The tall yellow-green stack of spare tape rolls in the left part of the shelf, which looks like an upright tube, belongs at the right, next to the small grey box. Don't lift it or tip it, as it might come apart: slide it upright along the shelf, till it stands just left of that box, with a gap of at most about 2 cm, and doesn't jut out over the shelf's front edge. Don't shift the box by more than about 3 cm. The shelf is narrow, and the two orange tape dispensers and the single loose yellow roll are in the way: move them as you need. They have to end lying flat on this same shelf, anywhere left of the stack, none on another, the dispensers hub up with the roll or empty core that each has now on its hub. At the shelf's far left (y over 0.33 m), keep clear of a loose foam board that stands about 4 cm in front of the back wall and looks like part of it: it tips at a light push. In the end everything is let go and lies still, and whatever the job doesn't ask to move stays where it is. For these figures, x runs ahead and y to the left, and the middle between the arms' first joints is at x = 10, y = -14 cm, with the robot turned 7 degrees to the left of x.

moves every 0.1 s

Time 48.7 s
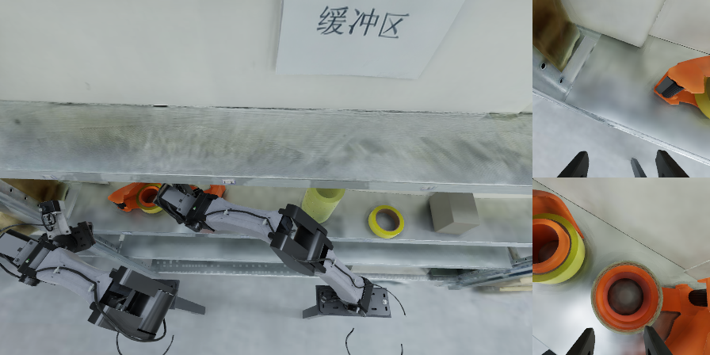C562 R442704340468575558587499549042 L369698310475572565593499537057

R558453471510516511500
R569460468509517508500
R579468469508518506500
R584474472508518504500
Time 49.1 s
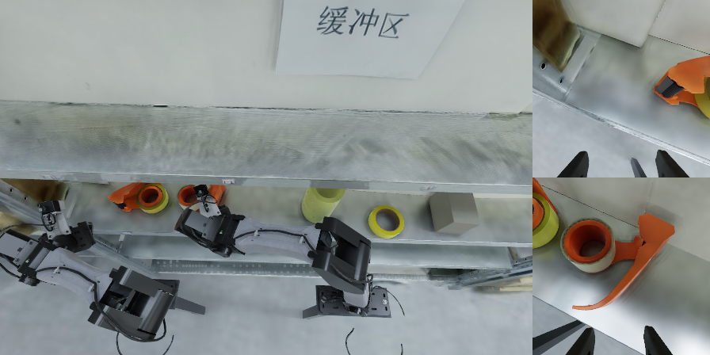C562 R463699326474572564592498539042 L369698310475572565593499537057

R587480478508519504500
R590484481509519503500
R592487487509518503500
R594489491510517502500
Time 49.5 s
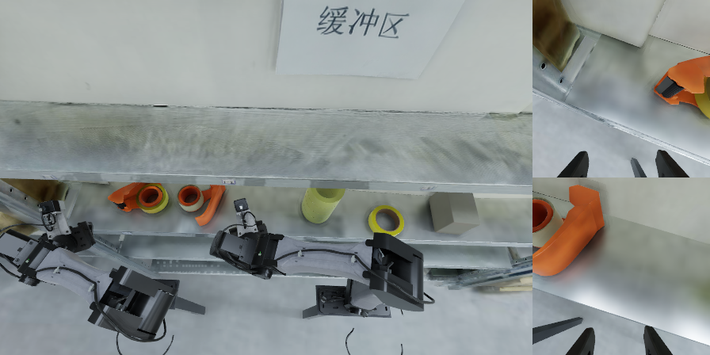C562 R490697317483570570597498525042 L369698310475572565593499537057

R596491498511518501505
R597493502511518500505
R597497505511516498500
R596499506510515497500
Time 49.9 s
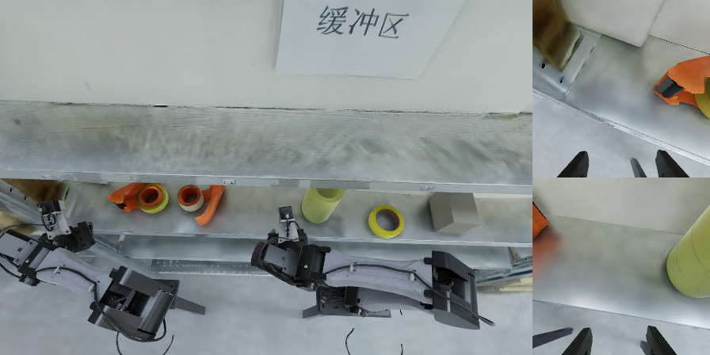C562 R517697315492566575599500511047 L369698310475572565593499537057

R589504507506510495500
R581509505502506494500
R567508510502503497500
R552506514501499500500
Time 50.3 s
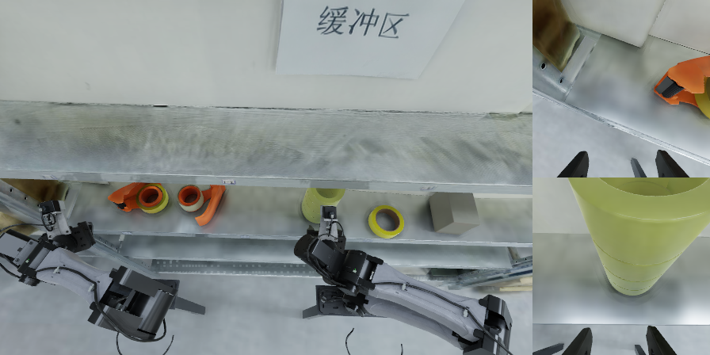C562 R543697317501563578600503496047 L369698310475572565593499537057

R542506517500497499500
R533504519500495499500
R527507521498493499500
R525508523498493499500
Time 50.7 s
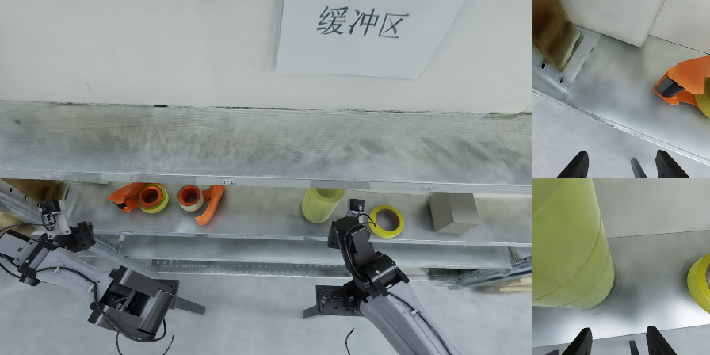C562 R561700322510567574599503484047 L369698310475572565593499537057

R531501530500495500500
R536494537502497500500
R546497540500500500505
R550496543500502499505
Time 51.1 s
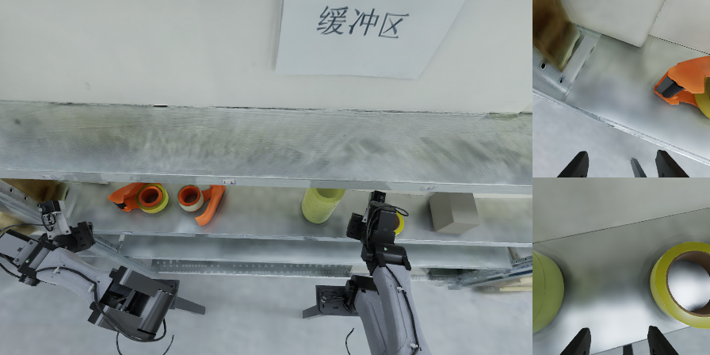C562 R579707326517578560595502470050 L369698310475572565593499537057

R546493542502502499500
R541493539503502497500
R530492533506501497500
R522493528507500496500
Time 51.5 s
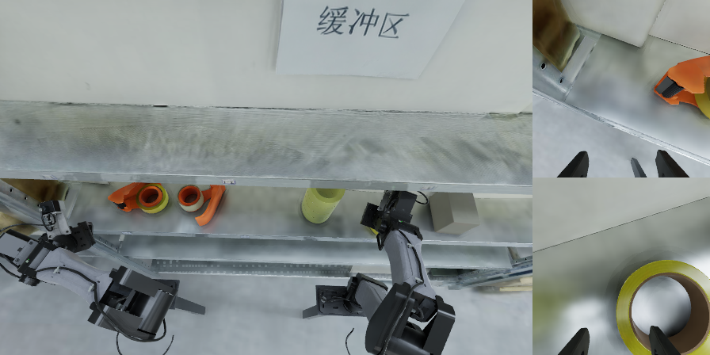C562 R591712332519584551593502462051 L369698310475572565593499537057

R512494516506499496500
R506494506504500497500
R504491505505499496500
R504490505505499496500
R504490505505499496500
R504490505505499496500
R504490505505499496500
R504490505505499496500
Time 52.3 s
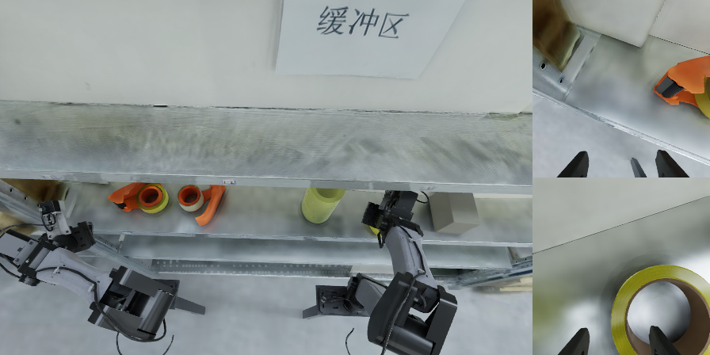C562 R592713333519584550592502462051 L369698310475572565593499537057

R504491505505499496500
R504493505504499497500
R503496503503499498500
R502499501
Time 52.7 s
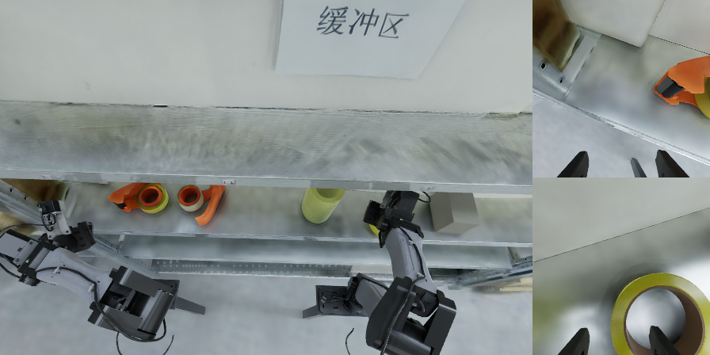C562 R593711334521582553593501463051 L369698310475572565593499537057

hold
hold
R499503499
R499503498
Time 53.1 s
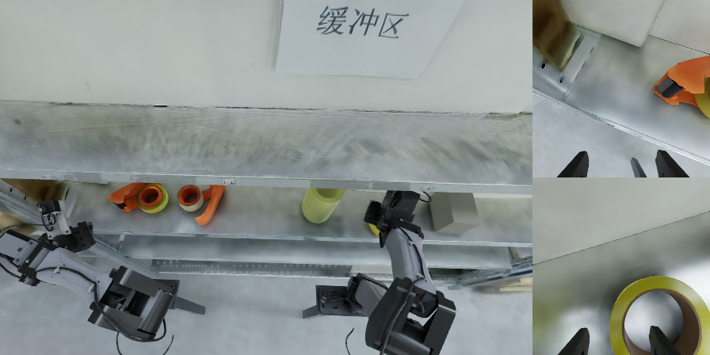C562 R593711334521581554593500463051 L369698310475572565593499537057

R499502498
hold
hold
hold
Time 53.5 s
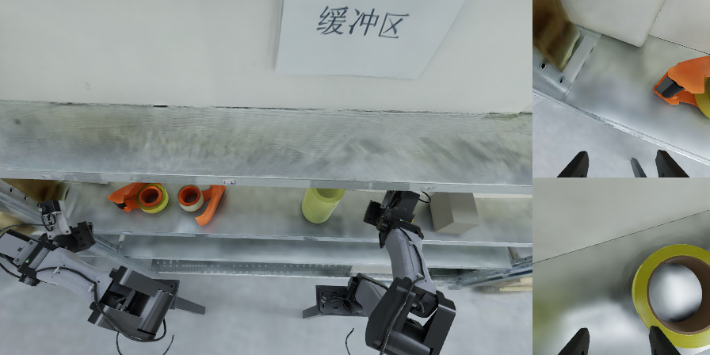C562 R593711334521581554593500463051 L369698310475572565593499537057

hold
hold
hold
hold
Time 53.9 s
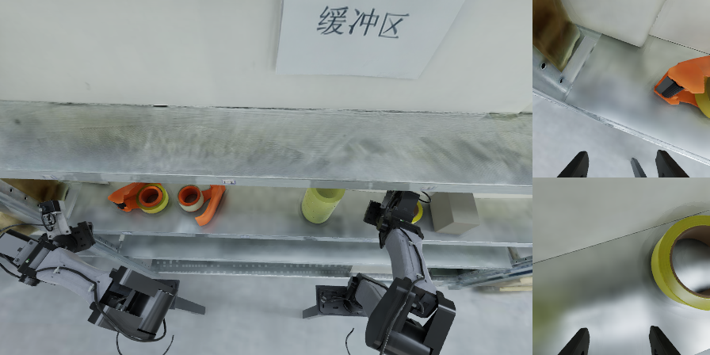C562 R593711334521581554593500463051 L369698310475572565593499537057

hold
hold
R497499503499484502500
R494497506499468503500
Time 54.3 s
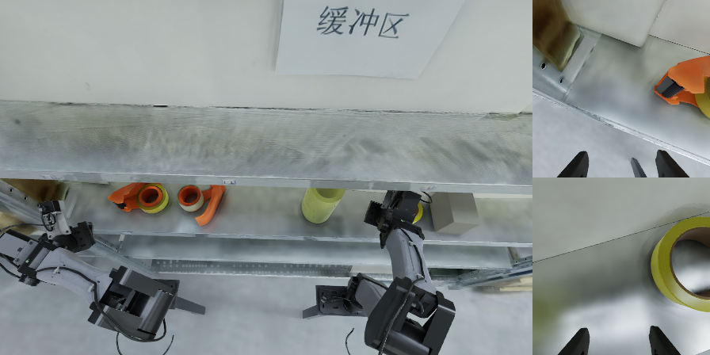C562 R594711334519581555594500467051 L369698310475572565593499537057

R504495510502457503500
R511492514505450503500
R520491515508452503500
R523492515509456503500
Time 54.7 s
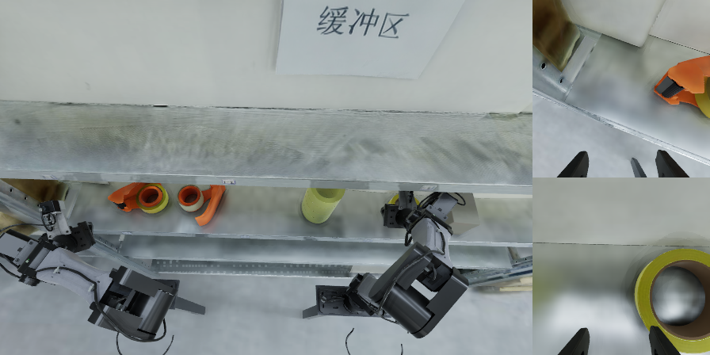C562 R604711336499581558600501500051 L369698310475572565593499537057

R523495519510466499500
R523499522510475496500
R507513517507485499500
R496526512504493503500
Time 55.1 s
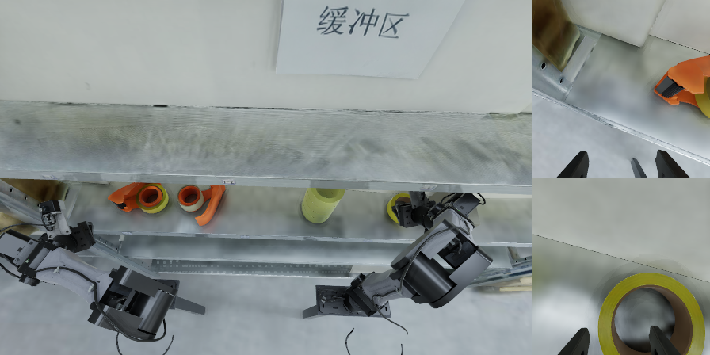C562 R613713339490579561598497520051 L369698310475572565593499537057

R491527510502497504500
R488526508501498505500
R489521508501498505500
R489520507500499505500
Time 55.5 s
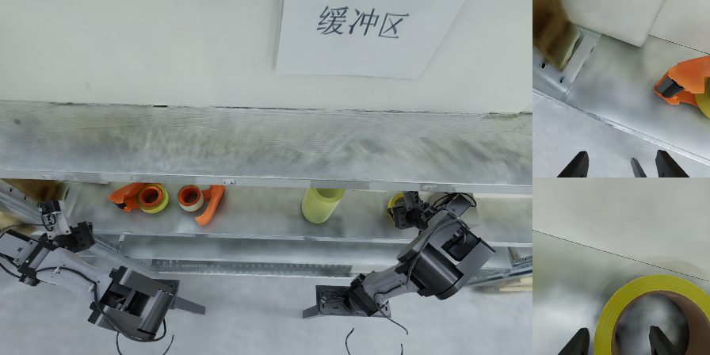C562 R612719340489579561598497521051 L369698310475572565593499537057

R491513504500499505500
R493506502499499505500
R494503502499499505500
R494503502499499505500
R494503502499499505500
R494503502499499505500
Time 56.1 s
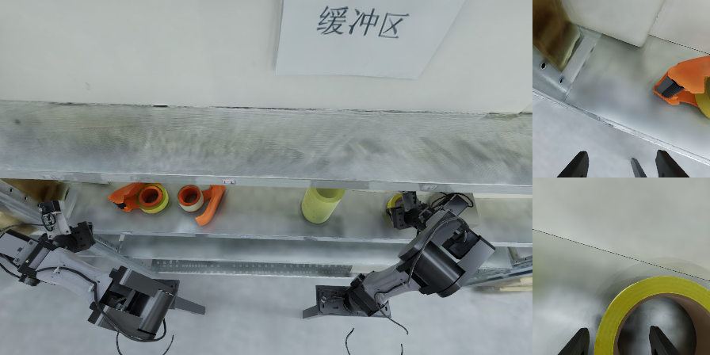C562 R611721341489579561598497522051 L369698310475572565593499537057

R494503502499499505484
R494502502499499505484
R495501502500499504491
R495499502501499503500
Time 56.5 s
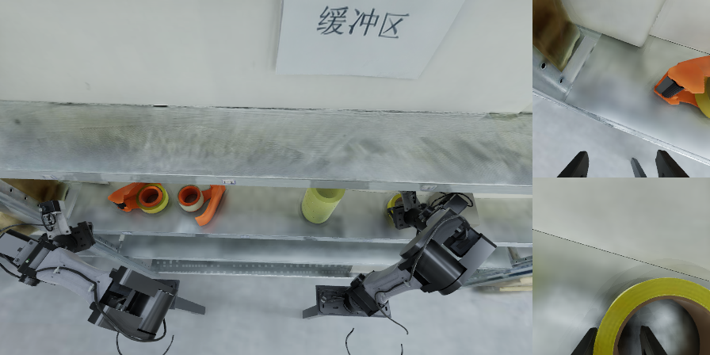C562 R611721341488579560598499522036 L369698310475572565593499537057

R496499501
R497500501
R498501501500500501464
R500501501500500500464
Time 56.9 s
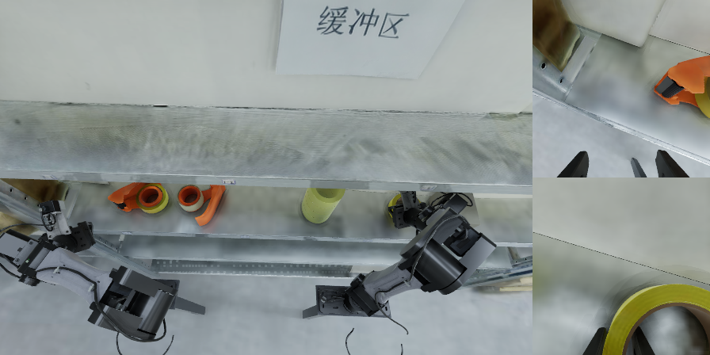C562 R610721342486578561597500523023 L369698310475572565593499537057

R499499498499501501478
R497496496498500501478
R496487494497500502478
R495478493497500502490
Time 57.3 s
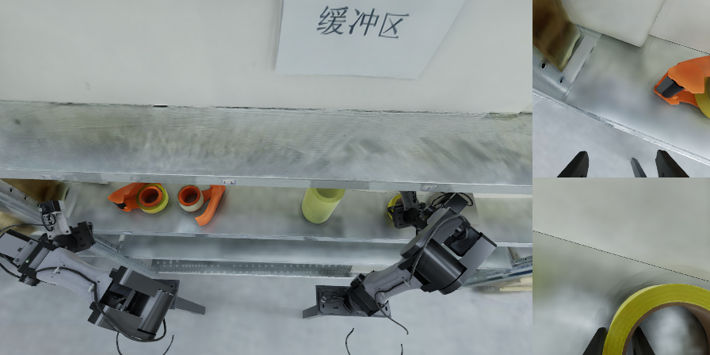C562 R609720341483579559597504523023 L369698310475572565593499537057

R498470497
R501465499501500498490
R505474503504500495490
R506485504505500494490
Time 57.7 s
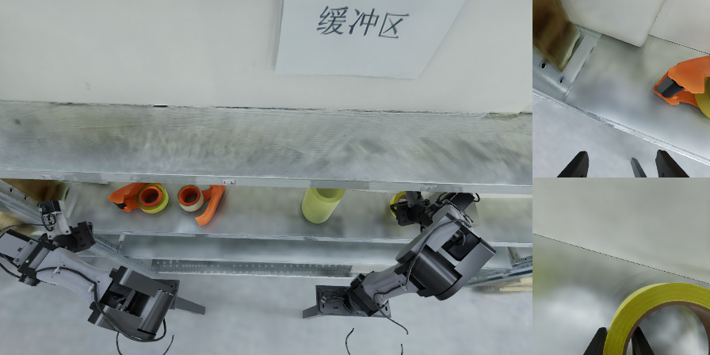C562 R609714341482579558597505522022 L369698310475572565593499537057

R505492503504500495490
R504493502503500496490
R504493502503500496490
R504494502503500496490
R504493502503500496490
R504493502503500496490
R504494502503500496490
R504494502503500496490
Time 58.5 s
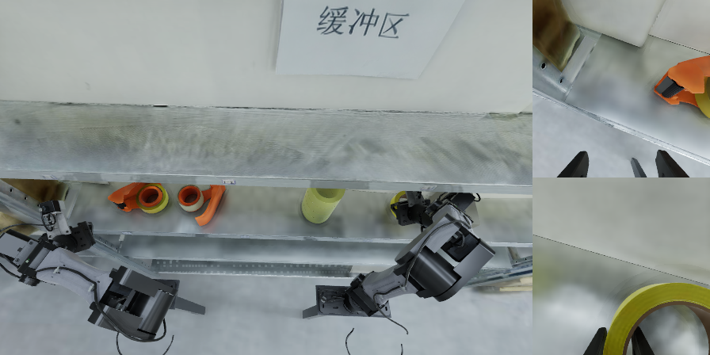C562 R609714341483579559597504522022 L369698310475572565593499537057

R503495501502500497490
R502498500
hold
R501502499
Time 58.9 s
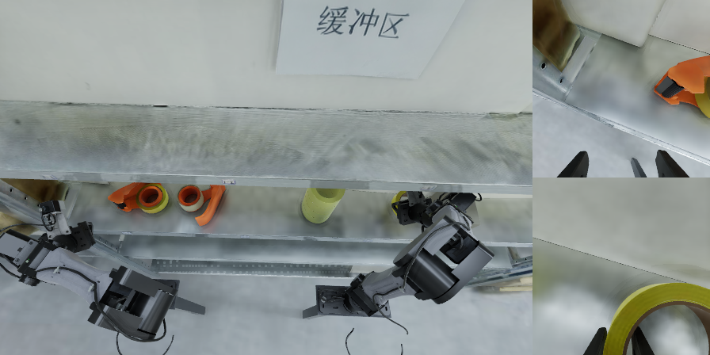C562 R609712341484578560597502522022 L369698310475572565593499537057

hold
hold
hold
R487502488
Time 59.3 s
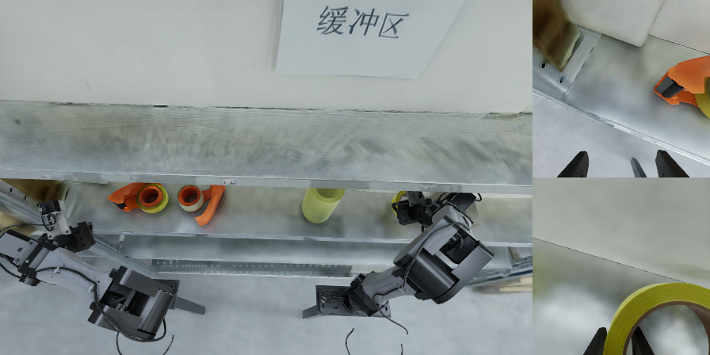C562 R609713341485578560597502522022 L369698310475572564593499537057

R472502477498500501490
R456504462496501502490
R449505455495501503490
R442509449493502504490
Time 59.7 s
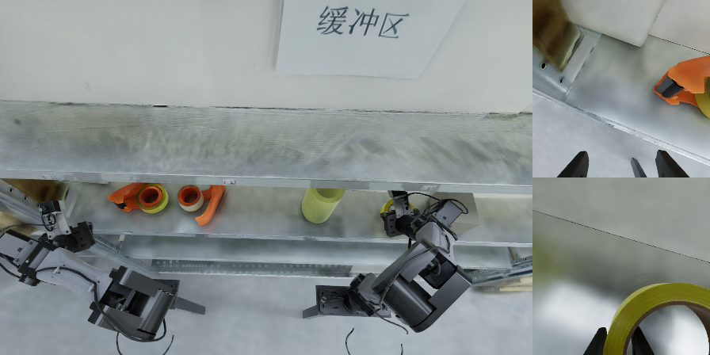C562 R596713331486578561597500523022 L369698310475572564593499537057

R439513447491502506490
R441514450490503506490
R445514453489504506490
R453514458488506506490
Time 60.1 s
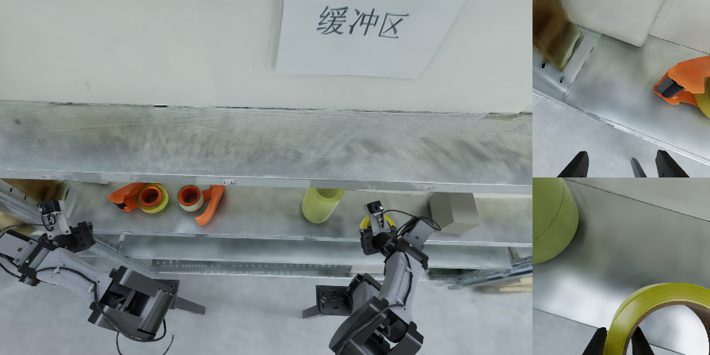C562 R577714319485578561597499525022 L369698310475572564593499537057

R459515460488509505490
R465514466489511504490
R469513471491512502490
R475510479493512501490
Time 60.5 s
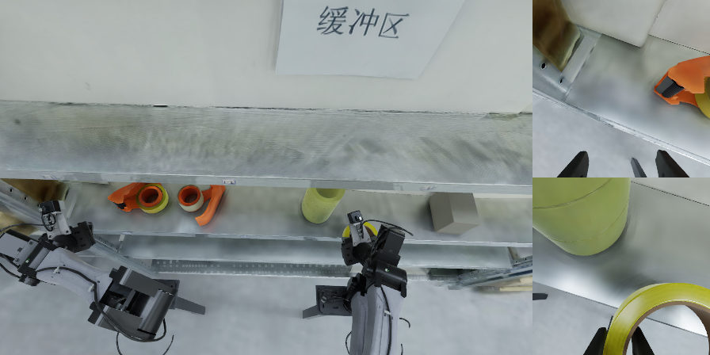C562 R563714313484577562596498528022 L369698310475572564593499537057

R481507486495513500490
R482502496498514501490
R481495506502514501490
R471486512506512504490
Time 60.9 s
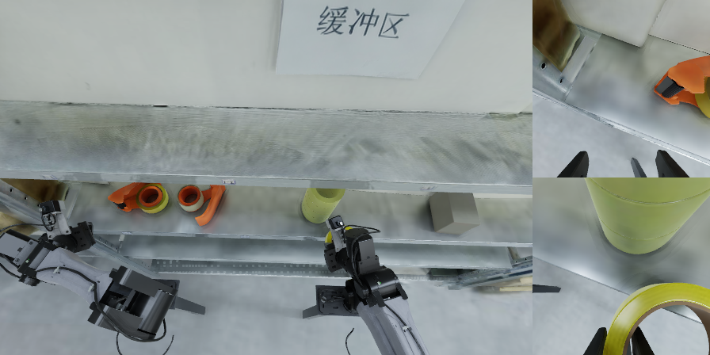C562 R549715309477578558594502534022 L369698310475572564593499537057

R461478518509511507490
R447476517510506508490
R435473519510503510490
R428472521510498510490
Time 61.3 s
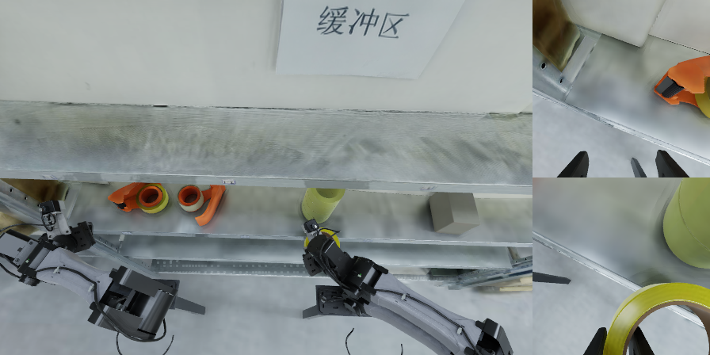C562 R532716306471580553589503545022 L369698310475572564593499537057

R422472523510493510490
R420475526509489509490
R417478528508484507490
R417481534508481506490
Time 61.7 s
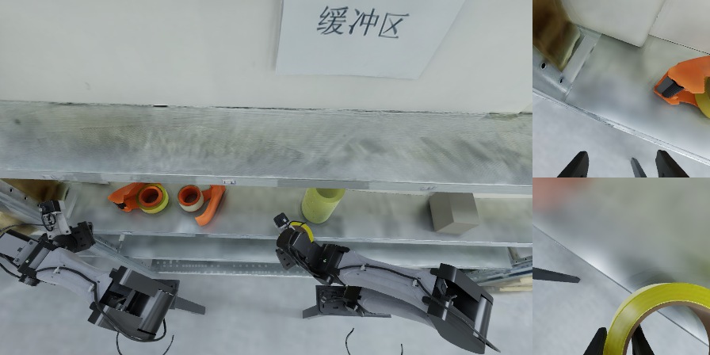C562 R511716311464580548583504556022 L369698310475572564593499537057

R416485537507477505490
R420489540507476504490
R425491544506476503490
R434492544507479502490
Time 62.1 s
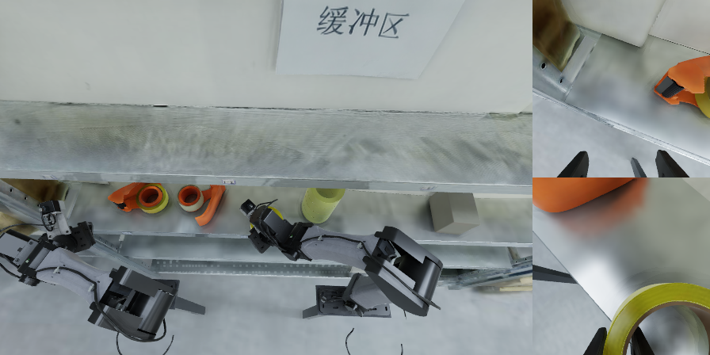C562 R490716322454580540569504572022 L369698310475572564593499537057

R441494542506481502490
R455498534506486503490
R467503529505491503490
R483510518504495501490
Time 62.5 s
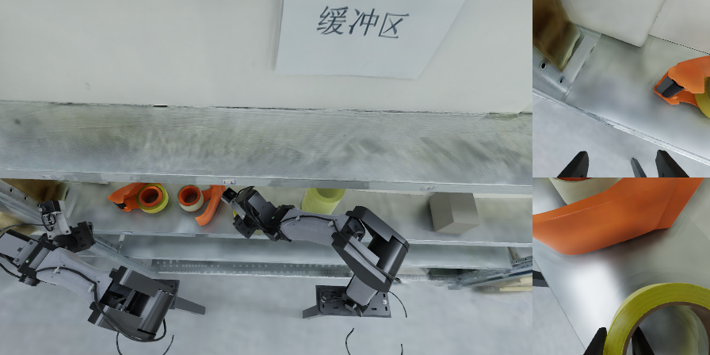C562 R478717331448578535560503580022 L369698310475572564593499537057

R491514513503498500490
R496509509503500499490
R500505507502502498490
R500503507502502498490
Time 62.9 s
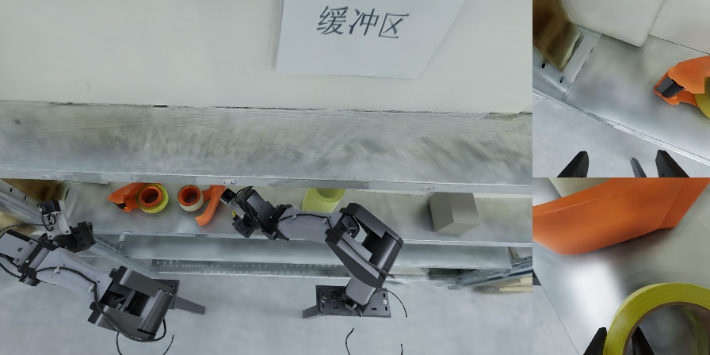C562 R478719331448578534559503581022 L369698310475572564593499537057

R500504507502502498490
R500504507502502498490
R500504507502502498490
R500504507502502498490
R500504507502502498490
R500504506502502498490
R500503506
R499500506502501500525
R497497505502501501525
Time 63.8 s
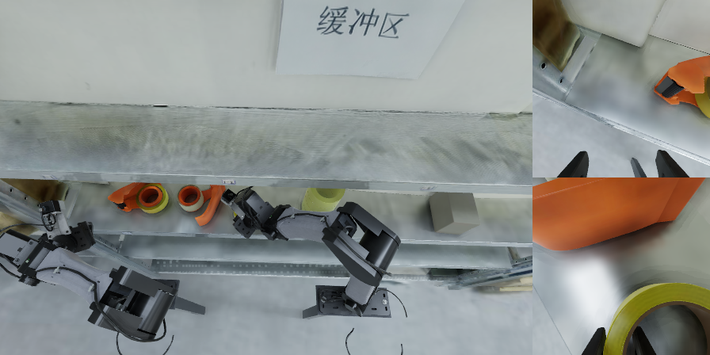C562 R478720332450579535560502580035 L369698310475572564593499537057

R497496504502501501521
R498498502
hold
R501502498
